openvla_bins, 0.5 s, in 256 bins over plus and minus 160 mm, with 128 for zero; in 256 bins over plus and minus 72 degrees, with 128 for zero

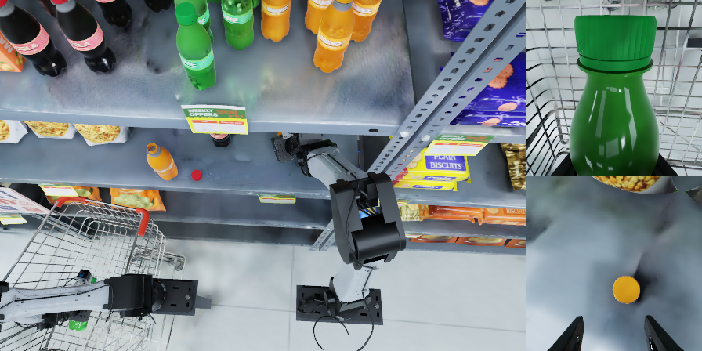R 58 -97 970, -28 -21 94, 91 -36 20, 54. L -596 432 1138, -9 29 95, 98 22 3, 52. Camera 910, 0 -37 -93

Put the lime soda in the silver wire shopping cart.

129 133 141 128 128 127 145 132 137 151 128 129 127 109
